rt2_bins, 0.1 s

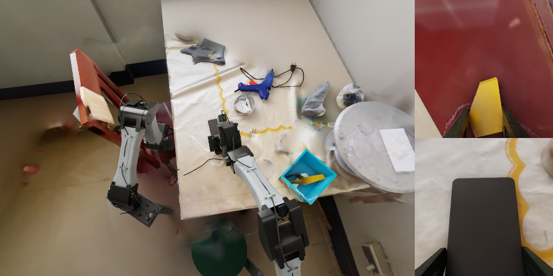R 410 144 17, 47 42 -78, 67 -74 1, 85. L 316 433 -249, 27 18 -94, 56 -83 0, 38. Camera 94 32 801, 33 19 -92, 50 -86 0

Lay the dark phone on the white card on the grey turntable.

0 128 128 128 128 128 128 132 128 128 128 128 128 128 255
